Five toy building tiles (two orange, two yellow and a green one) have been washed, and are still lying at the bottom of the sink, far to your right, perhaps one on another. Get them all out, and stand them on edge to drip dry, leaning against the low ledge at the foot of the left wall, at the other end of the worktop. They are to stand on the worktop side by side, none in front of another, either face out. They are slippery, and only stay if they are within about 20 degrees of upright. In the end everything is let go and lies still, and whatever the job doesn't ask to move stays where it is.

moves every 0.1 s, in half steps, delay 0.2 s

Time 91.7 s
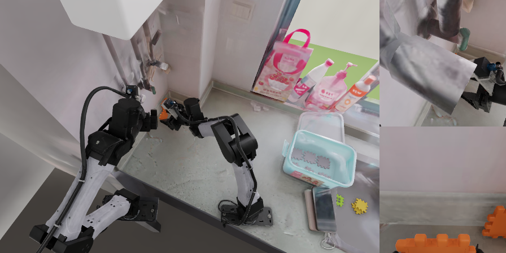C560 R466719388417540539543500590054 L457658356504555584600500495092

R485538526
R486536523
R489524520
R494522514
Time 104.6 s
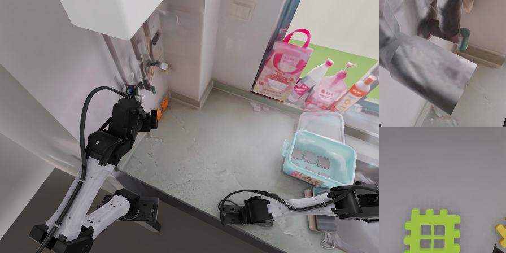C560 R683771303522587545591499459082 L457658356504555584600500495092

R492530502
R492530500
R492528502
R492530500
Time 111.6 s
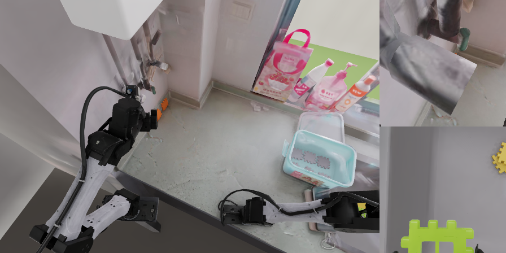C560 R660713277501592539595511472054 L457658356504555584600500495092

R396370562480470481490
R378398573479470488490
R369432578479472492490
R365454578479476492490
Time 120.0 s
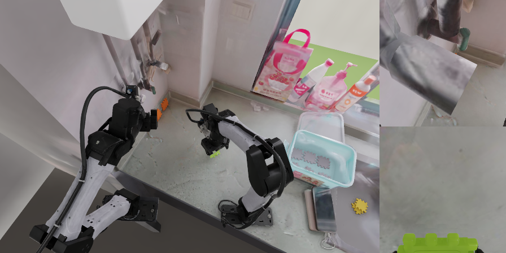C560 R521719348491599509582502558054 L457658356504555584600500495092

R398484521533470544490
R398482521533470544490
R399480519532470542490
R399480519532470542490
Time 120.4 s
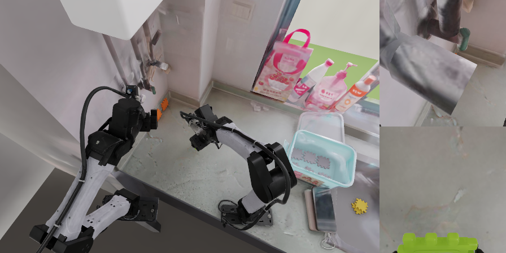C560 R504717356465589529572506569054 L457658356504555584600500495092

R399482519532470542490
R400492516530470541490
R402506514526468538490
R411514509523470533490
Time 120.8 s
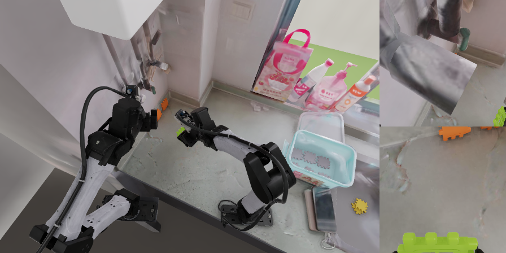C560 R487711364439566544561504579054 L457658356504555584600500495092

R418514507522472529490
R422516505517476522490
R425522507512478519490
R419534517506484513490
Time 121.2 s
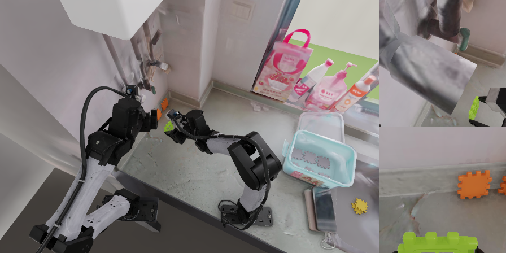C560 R473711369423545545551500586054 L457658356504555584600500495092

R411536530505490509490
R418530532504494507490
R434528529502498506490
R456528526
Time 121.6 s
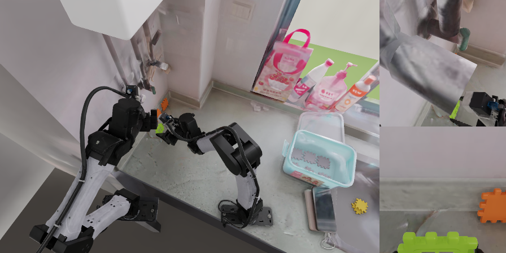C560 R461719371418540540544500590054 L457658356504555584600500495092

R468526525
R472522519
R474520517
R479518513
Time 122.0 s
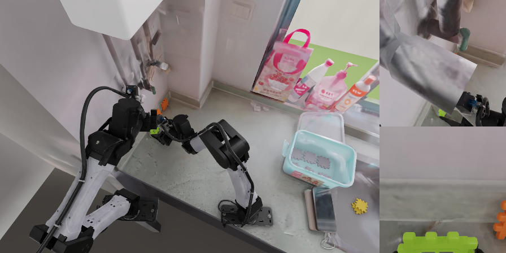C560 R457724373417539540543500590054 L457658356504555584600500495092

R485518507
R489518505
R489518505
R489518505
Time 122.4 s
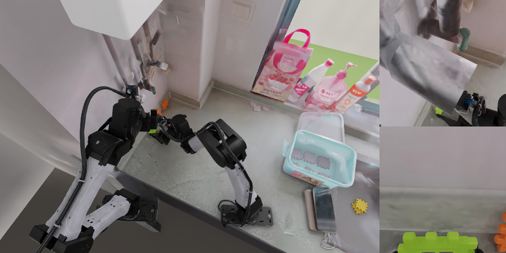C560 R456724374416537540543499590054 L457658356504555584600500495092

R490518503
R490518503
R490518503
R490518503
R490518503
R490518503
R494518502
R498516501
R500518500
R499516498
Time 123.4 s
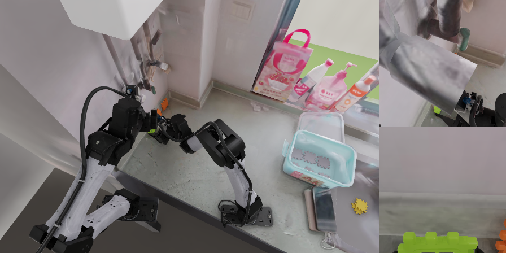C560 R454724375416536541543499590054 L457658356504555584600500495092

R501516497
R501516497
R501516497
R501516497
R501516497
R501516497
R503516497
R503516497
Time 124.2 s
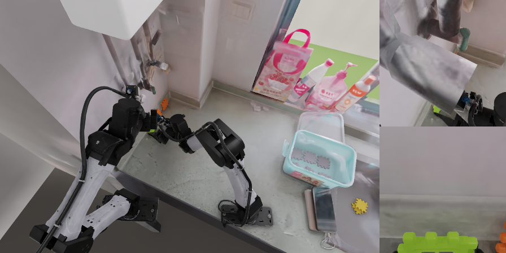C560 R454724375416536541544499590054 L457658356504555584600500495092

R499516498
R496516501
R493516504
R491518505494500495490
R494516502494500495490
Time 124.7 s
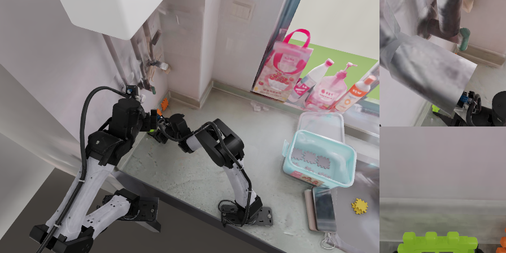C560 R453724376416536541544499590054 L457658356504555584600500495092

R496518501
R496518501
R494518502
R494518500
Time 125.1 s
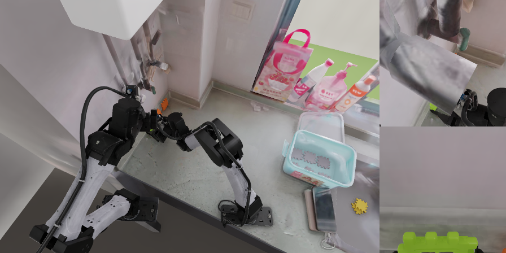C560 R451724377416537541544500590054 L457658356504555584600500495092

R492518500
R500500500500500500490
hold
R501502497
R503502497
R505500496
R505500494
R506498494
R508498493
R508496493
R510494491
R512494490
R512492490
R513490490
R513490490
R513490490499500498517
R513490490499500498517
R512486492500500500511
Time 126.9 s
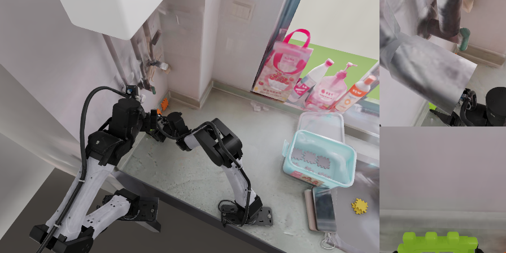C560 R451725377417538540544500590059 L457658356504555584600500495092

R503464501506500506500
R501462502506498506500
R501462502508498506500
R513458496508498506500
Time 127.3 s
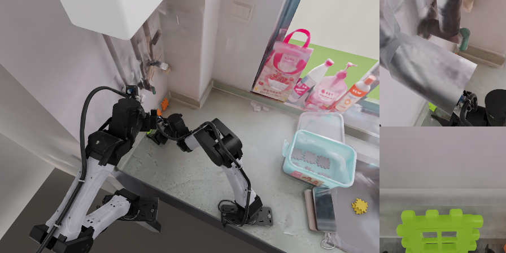C560 R453728376418541540545502589070 L457658356504555584600500495092

R525454492508498506500
R547438483508498506500
R562416477511498509500
R585390469511498509500
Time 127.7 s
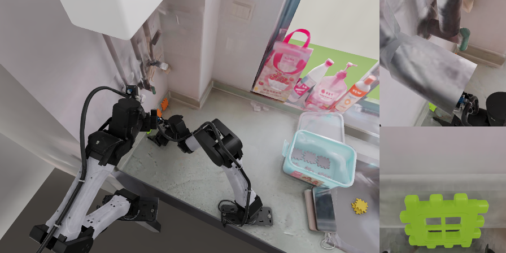C560 R455730373419544539545503589070 L457658356504555584600500495092

R595368462514496510500
R610358457516500512500
R622362454518504509500
R638390453514512506500
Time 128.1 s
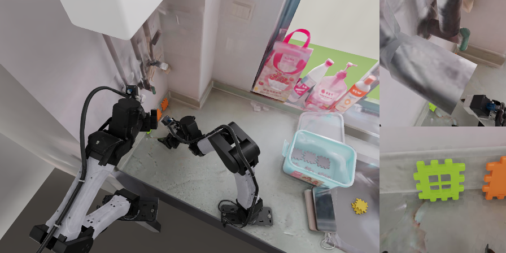C560 R472719367421545541548505587070 L457658356504555584600500495092

R646408457514516504500
R650422457513520500505
R650426457513522500505
R646426459515520500505
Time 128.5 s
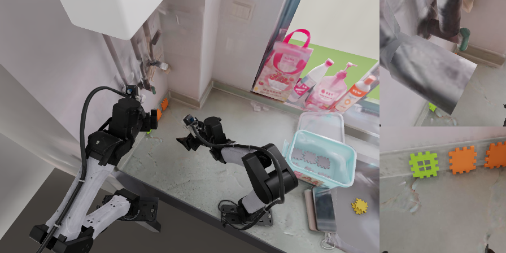C560 R498709360428548550560507580072 L457658356504555584600500495092

R644428459516520499500
R642432458516518497500
R639434457518516497500
R636432458519512494500
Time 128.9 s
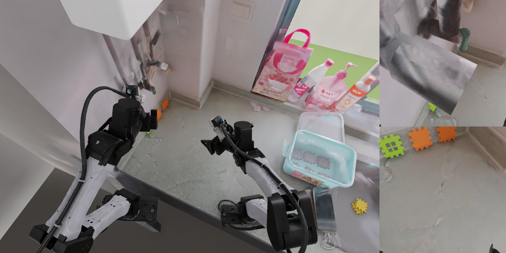C560 R526703353442553561576509565076 L457658356504555584600500495092

R634420465525510492500
R633406471534508487506
R633406471536506482506
R635414464535504477500
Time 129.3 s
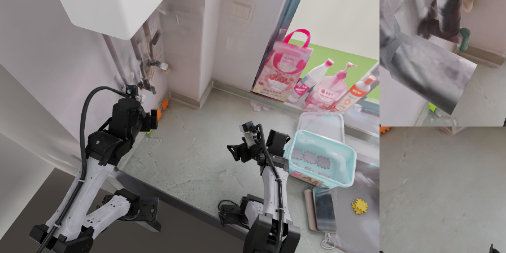C560 R553700344455559567588517545079 L457658356504555584600500495092

R639422461533504473500
R641430454532506467500
R645438447530508461500
R644444436524510457500
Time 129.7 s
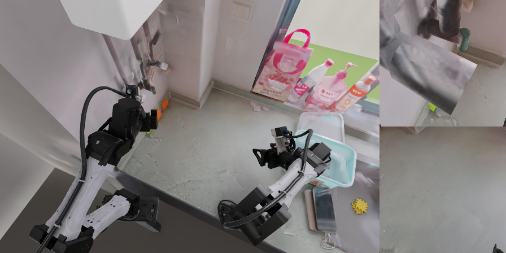C560 R576693334463560571593521530082 L457658356504555584600500495092

R643452426519512459500
R641460416513514460500
R639468409507516462500
R638472405501518464500
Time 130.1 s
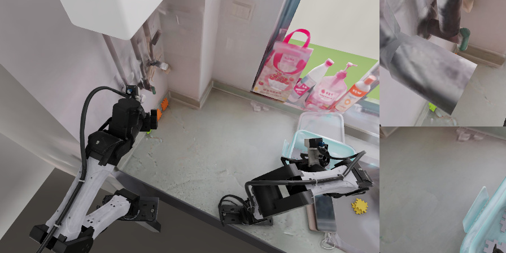C560 R600688321477559578597516517082 L457658356504555584600500495092

R635472402496520468500
R634478400494522473500
R632484400493524477500
R632498400492528481500
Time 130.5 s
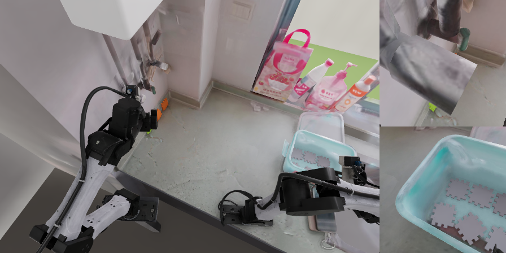C560 R623687304492562578600509503082 L457658356504555584600500495092

R630506401493530483500
R629520403491532486500
R628532406490534488500
R623546411491536492500
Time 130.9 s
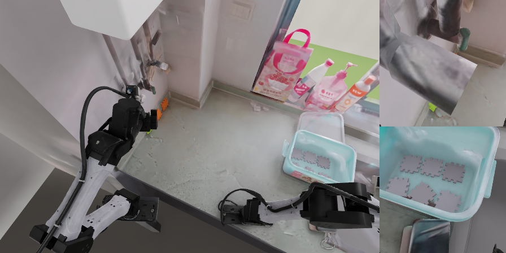C560 R645692288506566575599505487082 L457658356504555584600500495092

R620554414492538494500
R616564422495538497500
R615568426495538497500
R614578448495536497500
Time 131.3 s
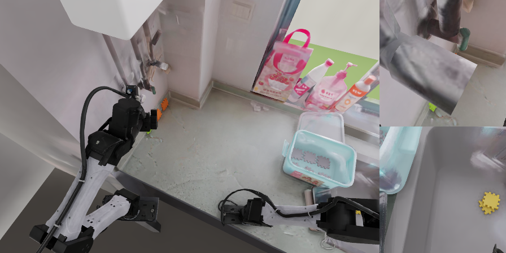C560 R666706274520571568595502470082 L457658356504555584600500495092

R611584466496534499500
R601588500498530501500
R595592529498526501500
R585590566500522500500
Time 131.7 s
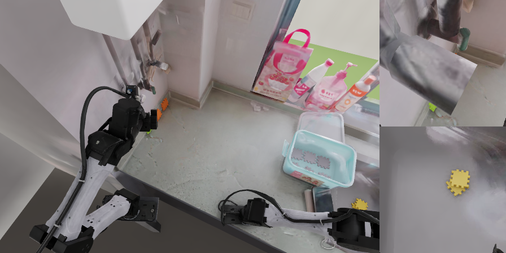C560 R684727267531574560588500453082 L457658356504555584600500495092

R577590581502518499500
R565584580503518503500
R554586573504516505500
R554568559503514501500
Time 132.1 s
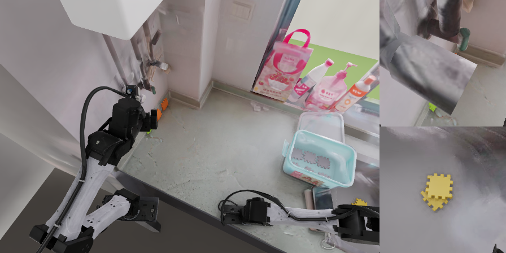C560 R696747280535576555585499447082 L457658356504555584600500495092

R558544545503510495500
R556512531503508491500
R550494520503506489500
R540476508502504487500
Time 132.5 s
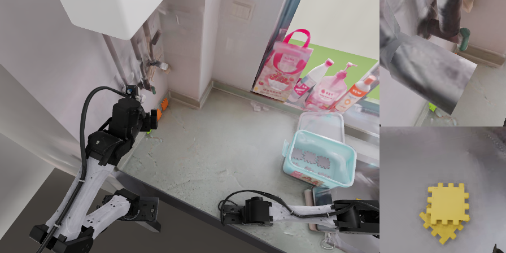C560 R700764290533578554582504443082 L457658356504555584600500495092

R534468502502502487500
R529462499502500487500
R527462500502498487500
R525464501502498487500
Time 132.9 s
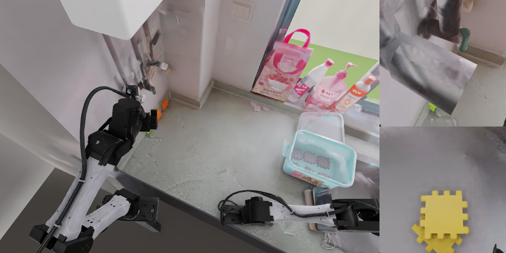C560 R702766291534578552581504441082 L457658356504555584600500495092

R525464501504498486500
R525466501504498486500
R523466501502498487500
R523466501503498489500
R523466501503498489500
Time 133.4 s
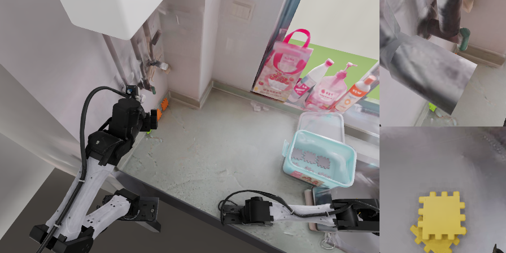C560 R703765291535578552581504441082 L457658356504555584600500495092

R523466501505498488500
R521466502503498489500
R521466502503496489500
R521466502503496489500
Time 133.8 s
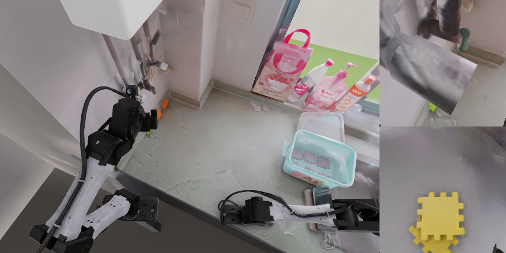C560 R703765291535578552580504441082 L457658356504555584600500495092

R521466502503496489500
R520468502503496489500
R520468502503496489500
R520468502503496489500
R520468502503496489500
R520468502503496489500
R520468502503496489500
R518470503503496489500
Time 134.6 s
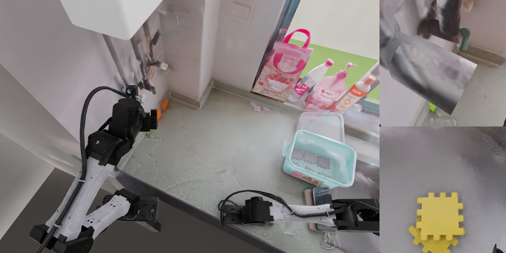C560 R703765291535578552580504441082 L457658356504555584600500495092

R513474502503496491500
R511478503503498491500
R511478501501498491500
R507480502502498493500
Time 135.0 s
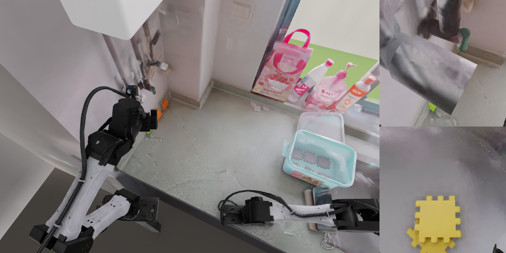C560 R704764291536577553581502441082 L457658356504555584600500495092

R504482501
R503482501
R510500513503498495500
R515518527503496495500
R520534538505496494500
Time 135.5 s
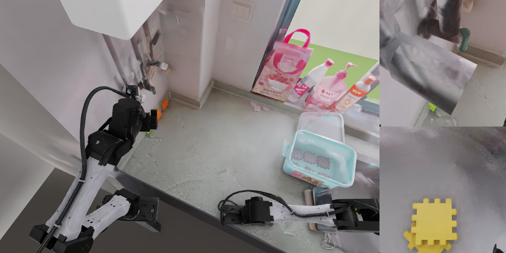C560 R705763291537576553581501441082 L457658356504555584600500495092

R516546543
R509538535
R510526524
R517514516
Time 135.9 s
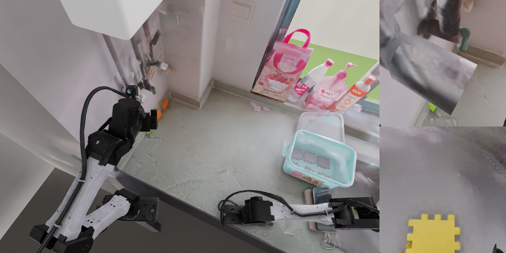C560 R707771297537576554582500443082 L457658356504555584600500495092

R518508511
R512510511
R507512510
R509508508
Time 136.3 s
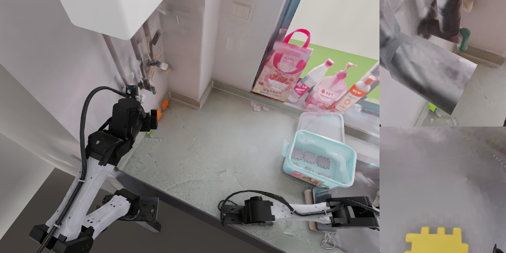C560 R709774299538575554582500443082 L457658356504555584600500495092

R508508504
R507508502
R505510503
R503512503
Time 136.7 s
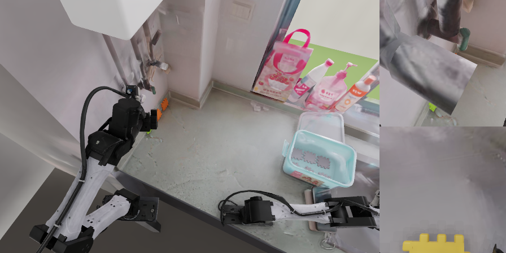C560 R709775299538575555582500443082 L457658356504555584600500495092

R501510502
R503504503
R505498503
R505498503
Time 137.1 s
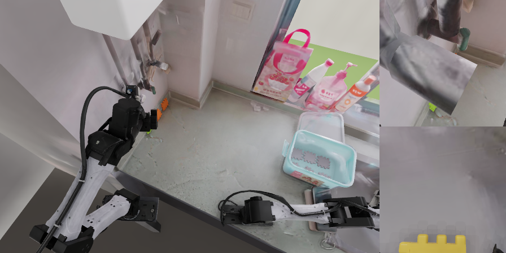C560 R709777299538575555582500443082 L457658356504555584600500495092

R503498503
hold
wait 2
R501500502502500499462
R503500501502500499462
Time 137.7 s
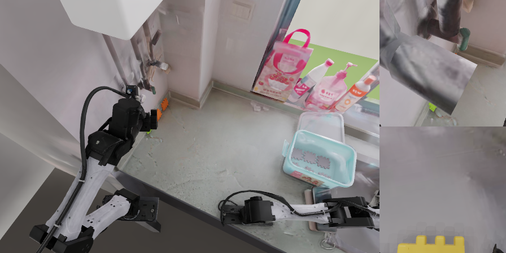C560 R710777300538575555582500443082 L457658356504555584600500495092

R502500499502500499482
R500500500500500500491
R500500500500500500491
R500500500500500500490
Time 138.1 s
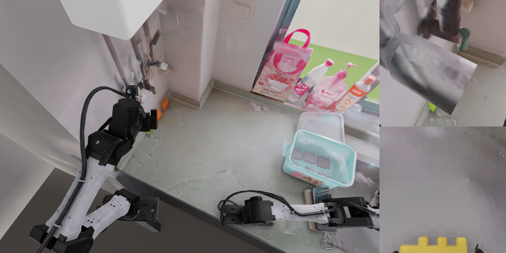C560 R710777300538574555582500443054 L457658356504555584600500495092

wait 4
R498486501
R498472501
R494446495
R491420490500498500490
R486380475497496499490
R488344460496492495490
R490310447495490489490
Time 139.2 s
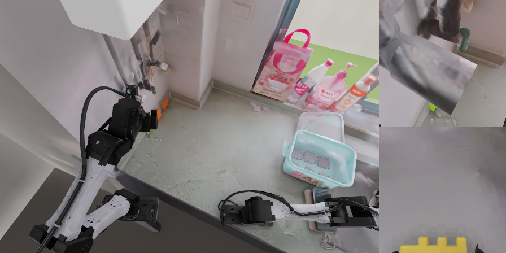C560 R705775300533577555582506443054 L457658356504555584600500495092

R491294430493488485490
R481298424493488485490
R474308429491486486490
R463316436491484486490
